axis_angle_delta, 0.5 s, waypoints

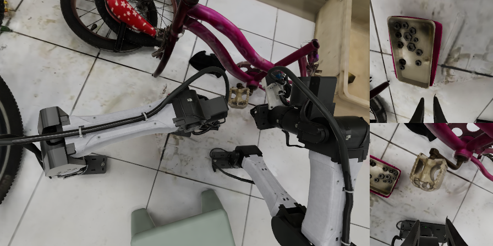R 149 -304 246, 44 1 -90, 15 -99 7, 31. L 144 -67 153, 22 -3 -98, -96 18 -22, 10. Camera 3 0 721, 22 -14 -97, -3 -99 13

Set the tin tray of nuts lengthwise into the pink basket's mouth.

right position: 0.0 0.0 0.0; rotation: -0.79 -0.55 -0.28 0.1; gripper: 3.1
left position: -0.1 7.3 3.8; rotation: -0.24 0.31 0.92 18.0; gripper: 3.0
